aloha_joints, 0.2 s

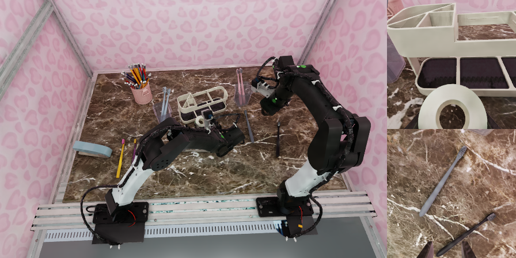R joints 3 91 81 -67 -5 -33, 333 -270 155, 21 11 -97, 59 -81 3, 27. L joints -62 132 86 -26 -72 -68, 352 -16 53, 88 37 -31, 37 -93 -6, 53. Camera -176 21 847, 53 0 -85, -4 -100 -2
[-1.078, 2.309, 1.494, -0.456, -1.255, -1.194, 0.57, 0.046, 1.594, 1.417, -1.162, -0.093, -0.571, 0.29]

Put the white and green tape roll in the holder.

[-1.089, 2.371, 1.528, -0.246, -1.308, -1.064, 0.13, 0.039, 1.585, 1.425, -1.167, -0.118, -0.562, 0.30]
